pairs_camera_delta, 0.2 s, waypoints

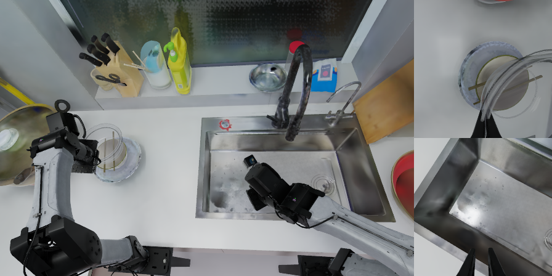R 158 159 742, -15 4 99, 89 -43 15, 17. L -383 76 773, -13 26 96, 4 -96 27, 3. Camera 1068, -10 -49 -87

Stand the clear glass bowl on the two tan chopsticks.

R: position x=+0 y=+0 z=+0 grip=+1 | L: position x=-1 y=+6 z=+9 rotation rx=-0.5 ry=+1.1 rz=-0.5 grip=-3
